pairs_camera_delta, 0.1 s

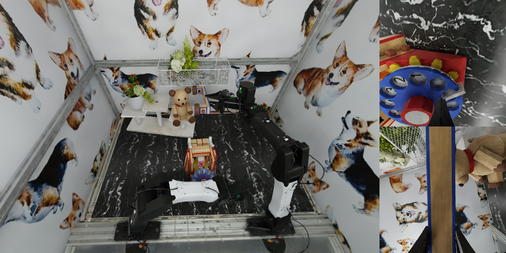R 87 -133 792, -93 -19 31, 2 83 56, 31. L 102 310 801, -6 21 98, 3 98 -20, 0. Camera 884, 0 -65 -76

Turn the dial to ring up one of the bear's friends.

R: rotation rx=+0.0 ry=-0.1 rz=+0.1 grip=-31 | L: position x=+3 y=-9 z=-24 rotation rx=+1.0 ry=+1.5 rz=-1.3 grip=+1
